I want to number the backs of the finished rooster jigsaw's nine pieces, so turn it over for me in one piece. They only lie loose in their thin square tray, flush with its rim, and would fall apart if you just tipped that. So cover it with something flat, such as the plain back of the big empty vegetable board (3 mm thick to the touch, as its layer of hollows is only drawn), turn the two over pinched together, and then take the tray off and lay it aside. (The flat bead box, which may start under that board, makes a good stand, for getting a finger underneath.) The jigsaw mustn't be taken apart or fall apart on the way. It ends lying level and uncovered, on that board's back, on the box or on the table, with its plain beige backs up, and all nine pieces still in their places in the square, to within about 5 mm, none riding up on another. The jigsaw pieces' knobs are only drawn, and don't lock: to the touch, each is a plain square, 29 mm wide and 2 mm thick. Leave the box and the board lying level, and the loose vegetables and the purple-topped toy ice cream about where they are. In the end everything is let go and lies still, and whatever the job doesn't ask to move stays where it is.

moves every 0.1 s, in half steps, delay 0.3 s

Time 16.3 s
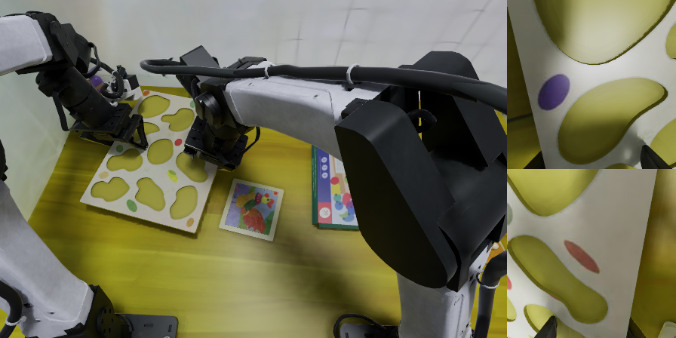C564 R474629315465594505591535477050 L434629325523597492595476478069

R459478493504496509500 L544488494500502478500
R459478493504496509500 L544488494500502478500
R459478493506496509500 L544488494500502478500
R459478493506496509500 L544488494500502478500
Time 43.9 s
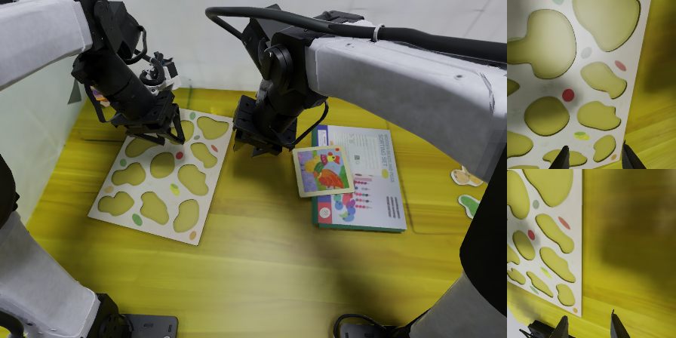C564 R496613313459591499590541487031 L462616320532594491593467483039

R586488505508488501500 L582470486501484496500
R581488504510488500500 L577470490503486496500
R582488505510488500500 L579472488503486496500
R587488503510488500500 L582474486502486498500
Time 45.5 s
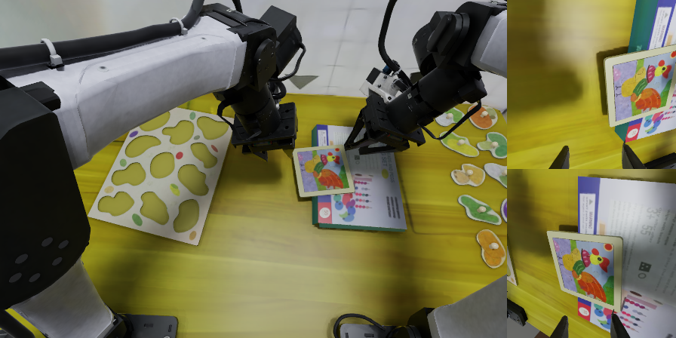C564 R547613314455589497589545500031 L513614311532595493595468497039

R591502512505488493500 L577486504504486501500
R579510510505488493500 L565494500504486503500
R564516507505490493500 L550500503506488501500
R554518504503492492500 L542502505506490501500
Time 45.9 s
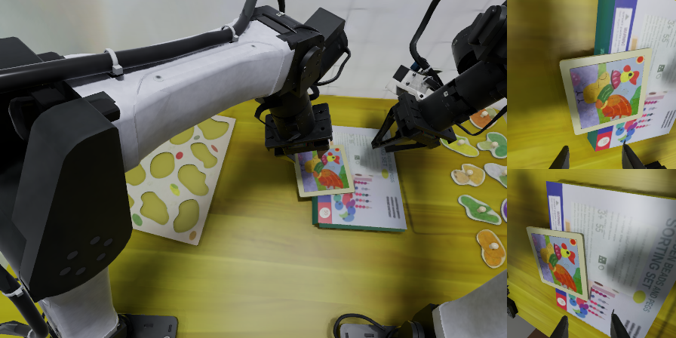C564 R559613315454589497589546503031 L526614310532595495595468501039

R546516504501494492500 L533500508506492501500
R536516504501496494500 L525500511506494501500
R528518505501496494500 L518500511506496499500
R524518504499498494500 L514500511506496499500
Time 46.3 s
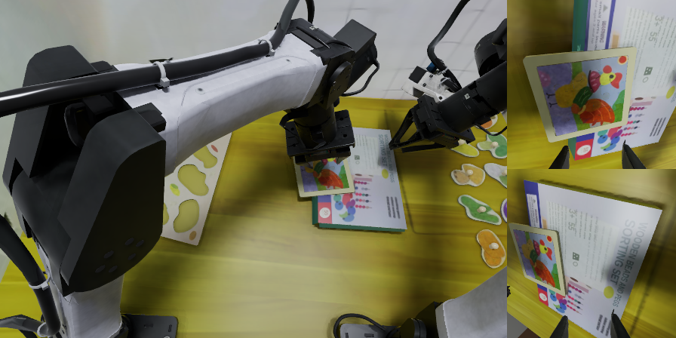C564 R565615315455589497589546507031 L532617308530595496595470505039

R522522502499500494500 L511504508
R520524500499500494500 L508510503
R519526495497500495500 L504516501
R518524491492500497500 L502514498
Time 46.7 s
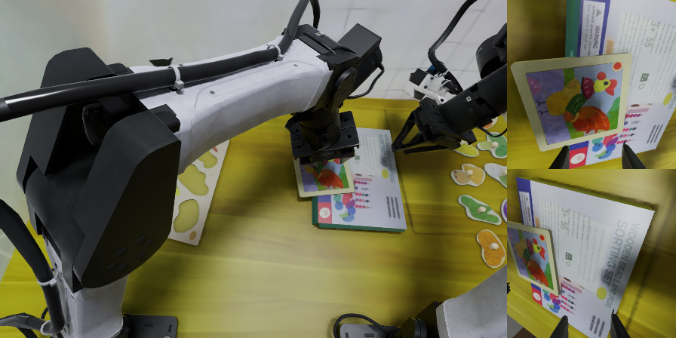C564 R566617316455589497589545509031 L533618310532595498595468506039

R518520491495500495500 L501512496
R518516493495502495500 L501508496
R518514493495502495500 L501504496
R518512493495502495500 L501504496
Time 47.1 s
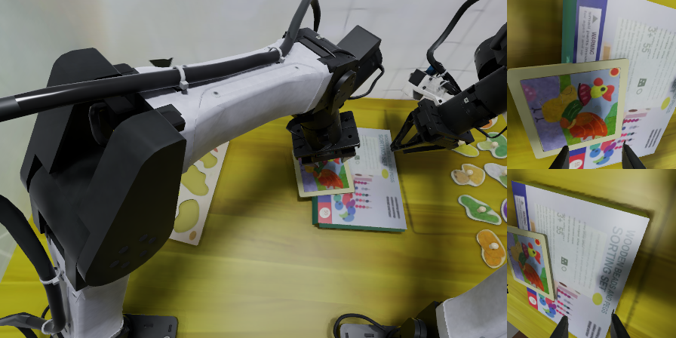C564 R566618316455589497589545509031 L534619310532595498595468506039

R518512493495502495500 L501504496
R518512493495502495500 L501504496
R518512493495502495500 L501504496
R516512493 L501504496
R511508496 L501504496
R505504497 L500504498
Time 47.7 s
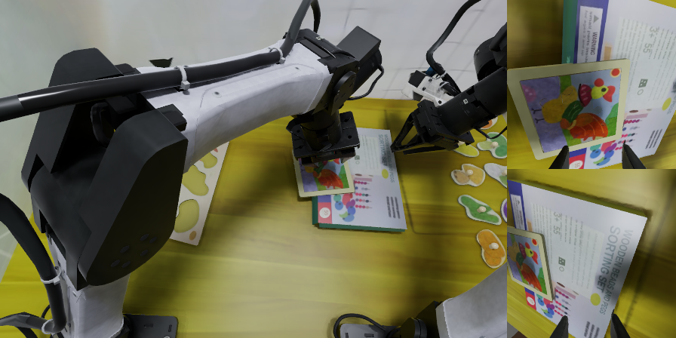C564 R567619316456590497589544509031 L534619310532595498594468506039

hold
hold
hold
hold
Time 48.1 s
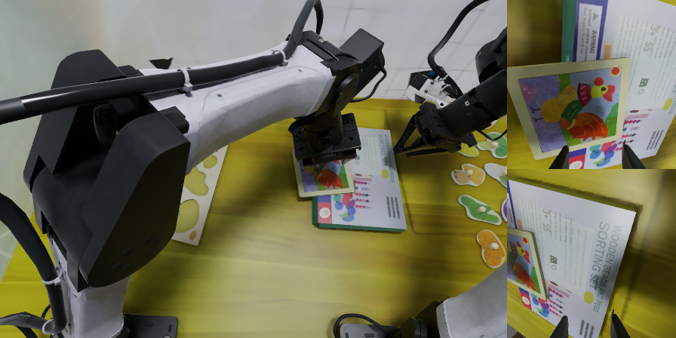C564 R569620315457590496590543508031 L534620310531595499595469506039

R474480499 L469476501
R447458501 L438450503
R429454501502504500500 L416448505502504498500
R416452503504506499500 L409438520507506493500
R414454503507510497500 L409442522510508492500
R436464503506510499500 L437458513507510493500
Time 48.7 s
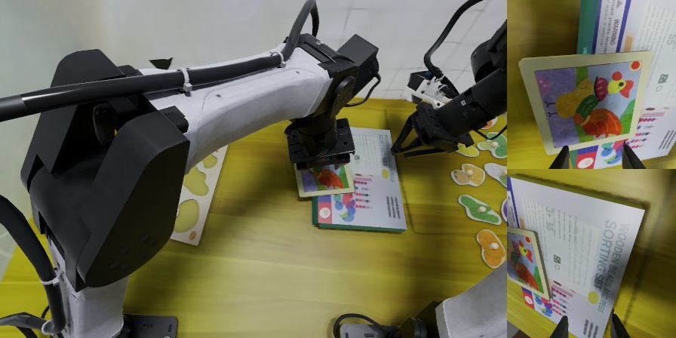C564 R564619315457590493590543508031 L527620308526596496596474507039

R435472500504512501500 L437468509505512493500
R429478499504514501500 L430472508505512493500
R413476498504514501500 L415472511505512493500
R429474497504512501500 L435466511505510493500
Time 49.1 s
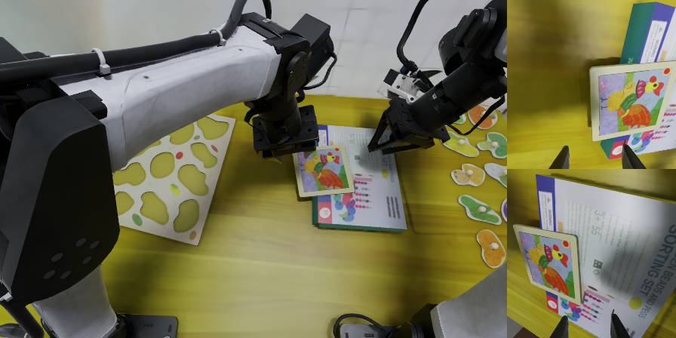C564 R554616315459591494591541506031 L515617311526596498596474505039

R431474498504514501500 L437468509506512491500
R425476497504514501500 L432472506506514491500
R414476495504514501500 L415474509505514493500
R432476494504512501500 L437472509507512493500
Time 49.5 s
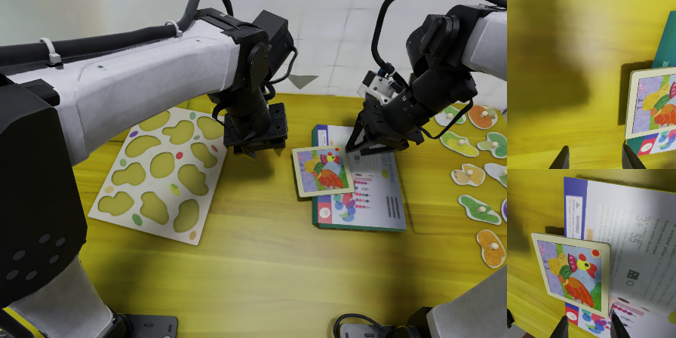C564 R544617315461592495592540502031 L503617313525597497597475502039

R436476495504514501500 L440472507508514491500
R432478496504514499500 L432474506507514493500
R418478495504514499500 L415474509507512493500
R436478495504514499500 L436474507510512492500
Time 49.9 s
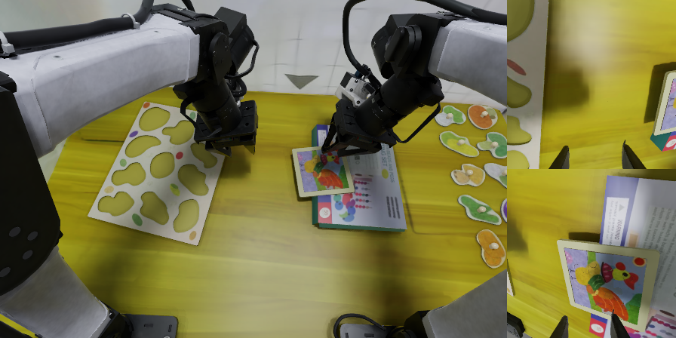C564 R533617314461592497592539499031 L491618315525597495597475499039

R440478495502516498500 L438474507509514494500
R436478495504516499500 L432474506507514493500
R421478496504514499500 L419476510507512493500
R438478495504512499500 L437476509509512494500
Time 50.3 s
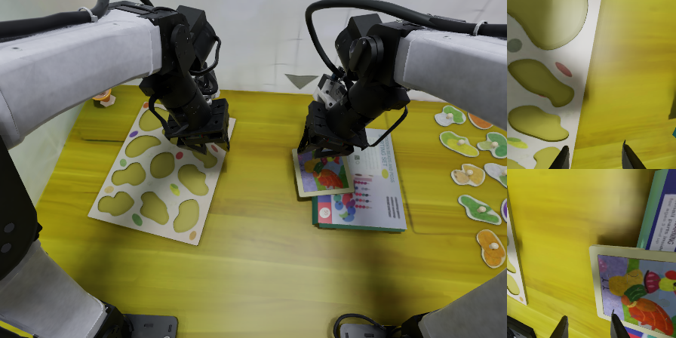C564 R522617313462593498593538495031 L479618316524597494597476496039

R440478497504514499500 L440478507509514494500
R434480504506514499500 L432478506509514494500
R420480504504514499500 L417480509509512496500
R436480507504512499500 L435480509509512496500
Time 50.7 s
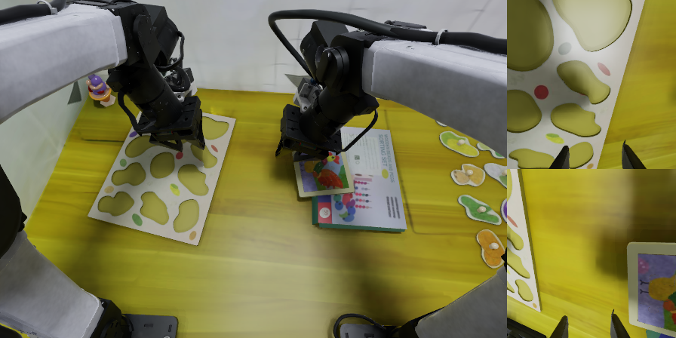C564 R512618312464593499593536492031 L467618317524597493597476493039

R433482510504514499500 L437482511509514496500
R429486512504516499500 L430484516511514498500
R413486509504514499500 L413484521511512498500
R431486508504512499500 L431486522510512500500
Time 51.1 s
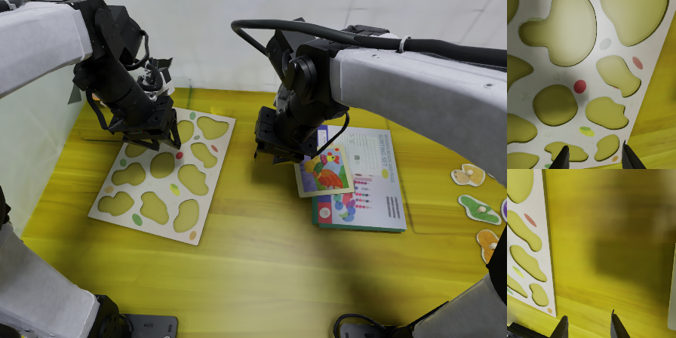C564 R502617311465594500593535488031 L456618317524597492596475490039

R437492509504514499500 L431488522510514500500
R435496511506514499500 L427488523508514499500
R423500508506514499500 L410490524508512499500
R438496507504510501500 L427488523510510502500
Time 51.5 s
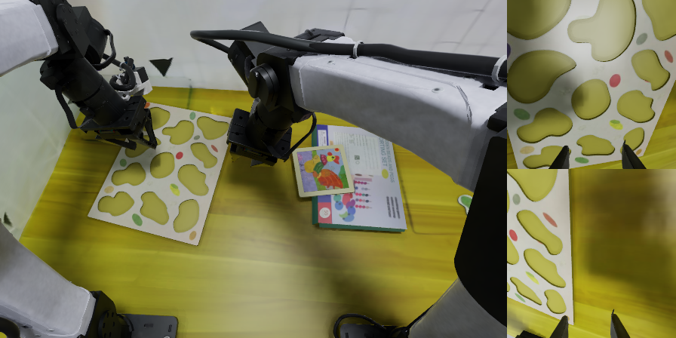C564 R492618310467594501593533484031 L444618318524597492596475487039

R454506510506510501500 L431500520510512502500
R463518512506510501500 L431512520510514502500
R470518507506506501500 L438514517508510499500
R480534498 L454530516508508499500
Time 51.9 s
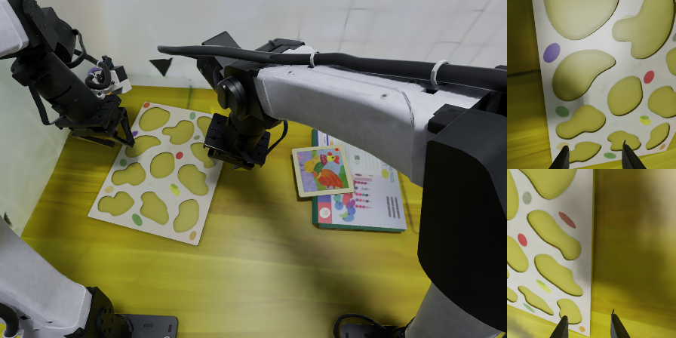C564 R483621310468595503593532481031 L433619320524597492596475484039

R489544496 L474536520510506500500
R494542491 L485530514508506499500
R496538487 L491534496
R493526493 L491534496
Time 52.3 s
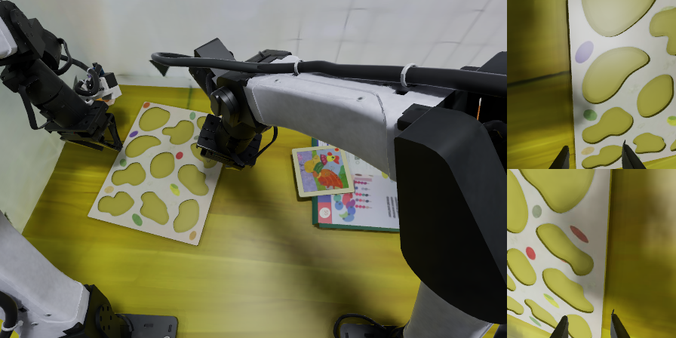C564 R480625313466594507592535480031 L426625322523597493595476480039

R491518492 L492528497
R493522493 L492526497
R493522493 L492522499
R494522491 L492520499
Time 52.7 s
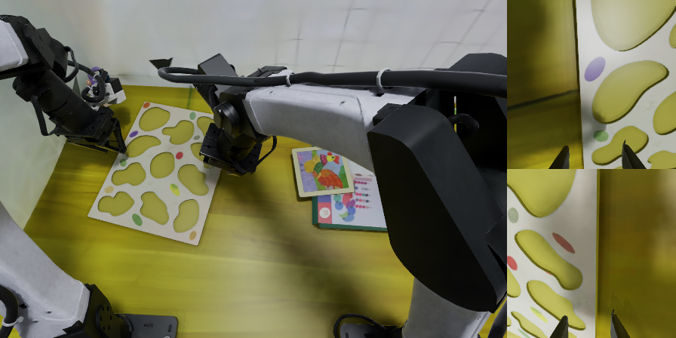C564 R481631312467594506592534480031 L426631322523597492595476478039

R494516491 L492514497
R493514493 L492512497
R491514492 L492514499
R493518493 L492516499
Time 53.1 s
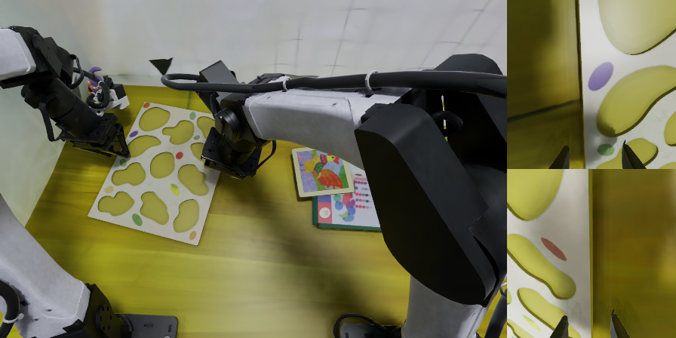C564 R481633312467594506592534480031 L426634322523597492595476479039

R494520491 L492518497
R494518491 L492516497
R496518487 L492516497
R496518487 L492516497
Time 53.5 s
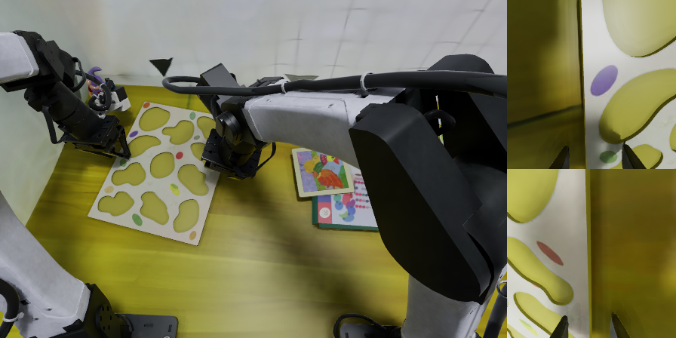C564 R480634313466594507592535480031 L426635322523597493595476478039

R496518487 L492516497
R496518487 L492516497
R496518487 L492516497
R496518487 L492516497
R498518487 L492516497
R495514483 L500510500
R491508480 L508506503
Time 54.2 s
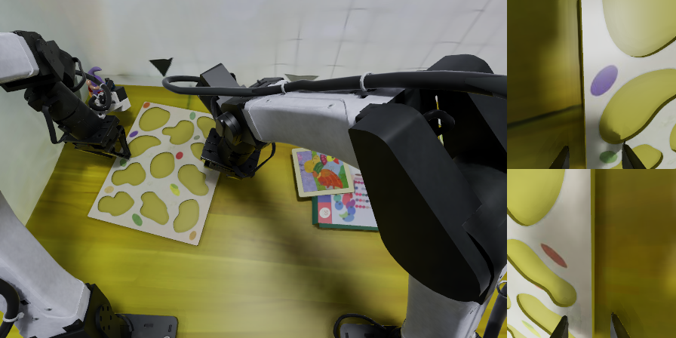C564 R480634313466594507591535480031 L426635322523597493595476478039

R483508481 L516506501
R475506483 L520506500
R460500487496498501500 L533506496499498492500
R452496493497496506500 L548506492500500488500
R452488497498496510500 L559506490499502482500
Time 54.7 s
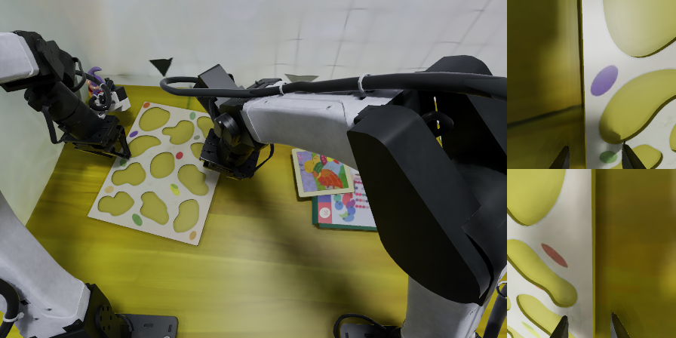C564 R479634312467594508592534480031 L426635322522597493595477480039

R452482497498496512500 L566506485498502475500
R456480498500496512500 L560506484496500475500
R453478500499494514500 L560504484497500473500
R456438498499494514500 L559472486497502473500
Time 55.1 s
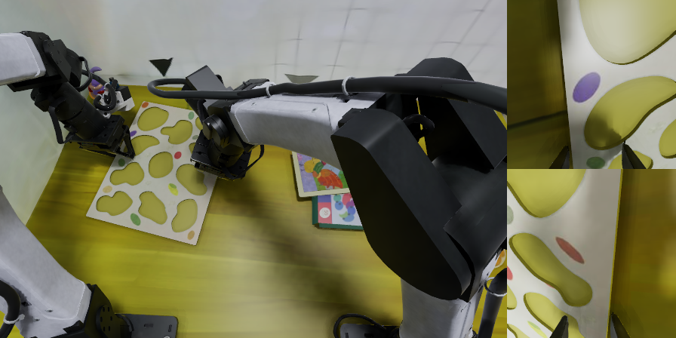C564 R476634312466594507592534480031 L428635323521598493595478479039

R456396496499494514500 L559438488497502473500
R453378500503494517500 L556418496501502474500
R441364514512494524500 L545402522512500478500
R444360516515494527500 L548396529518500479500
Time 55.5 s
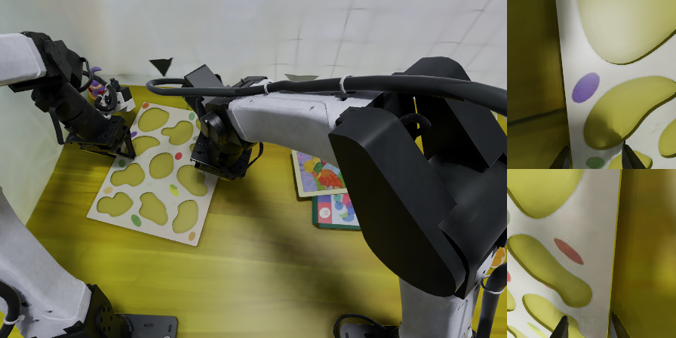C564 R478633310471596502593528478031 L430634319523596487595475480039

R448354515515494529500 L552394526518498479500
R475366514515492529500 L578398520518496479500
R497380516517490531500 L601402516518496479500
R493396515515490531500 L595420513514496478500
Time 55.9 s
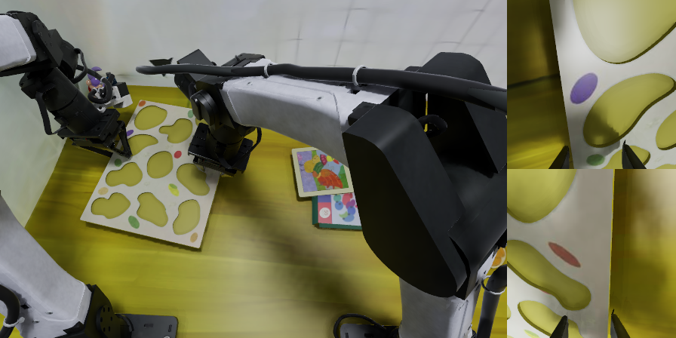C564 R478626310474597499594525478031 L430625319524596486595474481039

R506412509513486531500 L609442505511494475500
R518426499511482528500 L620464501509492473500
R523430494509480528500 L627472496509492473500
R529430499511480530500 L632470489507492473500
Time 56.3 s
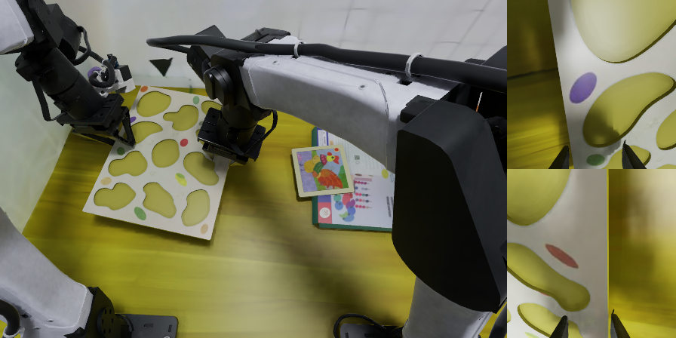C564 R484620312472596502594527478031 L436618320521597489596477481040

R531432497511478530500 L633464485505490472500
R525434496511478530500 L628462487505490470500
R527436499511478530500 L630462487503490470500
R529438497511478530500 L633462485503490470500
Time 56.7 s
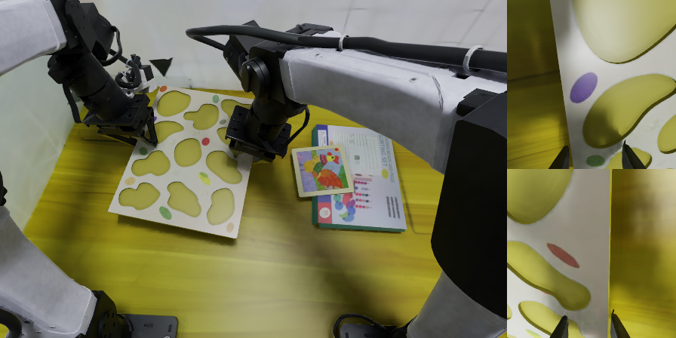C564 R497619312472596500594528480031 L449618320520598491596479483040

R523440496511478530500 L629462485503490470500
R525440496513478531500 L629456483503490470500
R527442497513478531500 L631452481501490470500
R521444498511478530500 L627452482501492470500
